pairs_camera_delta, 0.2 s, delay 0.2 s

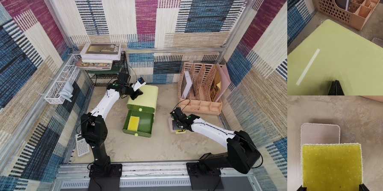R 254 212 884, 11 25 96, 99 -10 -8, 58. L -16 -17 867, 71 12 69, 43 71 -56, 0. Camera 906, -2 -63 -78

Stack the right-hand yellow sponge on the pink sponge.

R: position x=-8 y=-15 z=-2 rotation rx=+3.0 ry=-1.9 rz=+1.5 grip=-1 | L: position x=+0 y=+8 z=+8 rotation rx=-1.4 ry=-1.1 rz=+0.3
